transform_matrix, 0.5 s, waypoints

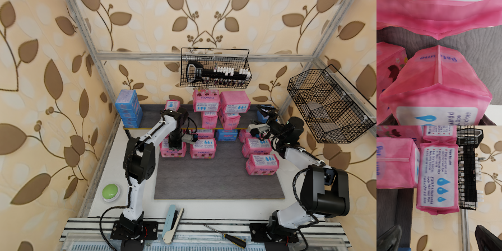R 463 -258 277, 80 60 0, 0 0 100, 92. L 391 143 100, 7 2 -100, -100 -3 -7, 67. Camera -123 69 882, 64 1 -77, 1 -100 0
right matrix: -0.598 0.002 0.801 0.463 0.801 -0.001 0.599 -0.258 0.002 1.000 -0.001 0.277; gripper: 0.092
left matrix: 0.027 -0.997 0.074 0.391 -0.999 -0.025 0.021 0.143 -0.019 -0.074 -0.997 0.100; gripper: 0.067

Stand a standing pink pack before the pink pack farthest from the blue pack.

right matrix: -0.574 -0.011 0.819 0.482 0.819 -0.013 0.574 -0.246 0.004 1.000 0.017 0.272; gripper: 0.093
left gripper: 0.025
